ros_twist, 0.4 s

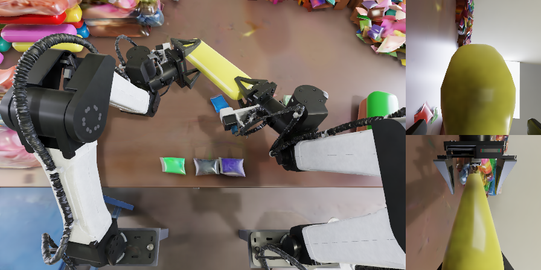R 386 -91 153, 78 62 -11, 9 6 99, 33. L 508 20 136, 61 -79 -2, 9 5 99, 93. Camera 55 -1 549, 42 1 -91, 1 -100 0

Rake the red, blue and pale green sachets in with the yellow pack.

right_twist: {linear: {x: 0.000, y: 0.000, z: 0.000}, angular: {x: 0.00, y: 0.00, z: 0.00}}
right_gripper: {position: 0.000}
left_twist: {linear: {x: 0.016, y: -0.025, z: -0.004}, angular: {x: 0.00, y: 0.00, z: 0.00}}
left_gripper: {position: 0.094}
